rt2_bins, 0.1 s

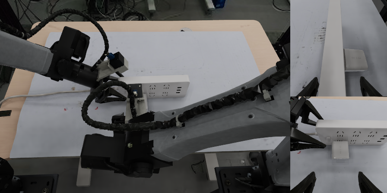R 166 -2 84, 81 0 -58, 1 -100 3, 72. L 275 41 55, -1 -82 -57, -100 -1 3, 69. Camera -83 -2 566, 54 -4 -84, -4 -100 2

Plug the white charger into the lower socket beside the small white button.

0 128 128 128 128 128 128 59 127 135 133 128 128 127 62
